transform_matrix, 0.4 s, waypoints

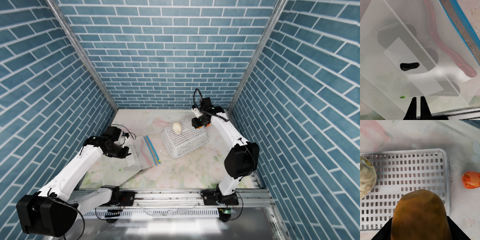R 418 -187 193, 40 23 -89, 46 -89 -2, 61. L 220 278 127, 18 -6 -98, -14 -99 3, 7. Camera -57 -61 801, 64 -1 -77, -1 -100 1
right matrix: 0.791 0.460 0.404 0.418 0.400 -0.888 0.227 -0.187 0.463 -0.018 -0.886 0.193; gripper: 0.061
left matrix: 0.973 -0.144 0.180 0.220 -0.136 -0.989 -0.059 0.278 0.187 0.033 -0.982 0.127; gripper: 0.007

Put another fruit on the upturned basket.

right matrix: 0.768 0.474 0.432 0.467 0.412 -0.881 0.234 -0.140 0.491 -0.001 -0.871 0.185; gripper: 0.020
left matrix: 0.973 -0.144 0.182 0.220 -0.135 -0.989 -0.059 0.278 0.188 0.033 -0.982 0.128; gripper: 0.006
